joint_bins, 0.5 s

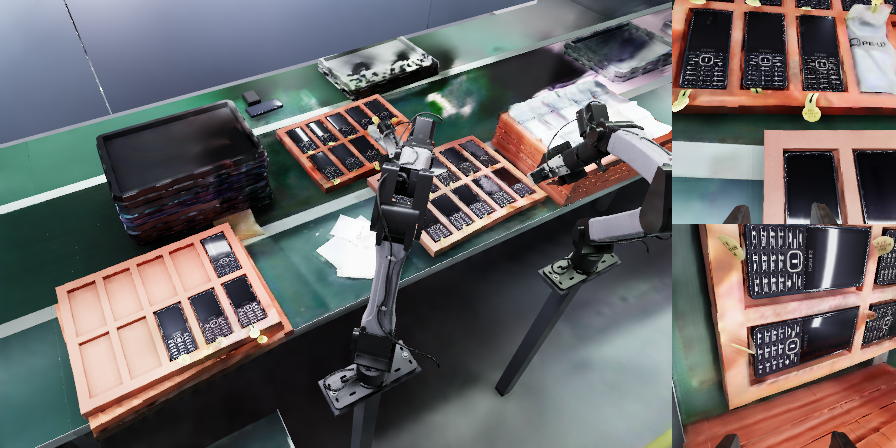R joints -26 55 41 -49 -15 -115, 225 -362 133, 50 6 -86, 86 4 50, 47. L joints -43 117 91 -22 -27 -37, 446 0 146, 75 -7 -65, 1 -99 12, 30. Camera -359 584 1004, 59 -31 -75, -47 -88 0

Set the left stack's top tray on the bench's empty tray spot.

127 128 127 130 127 127 133 128 127 126 131 128 129 85
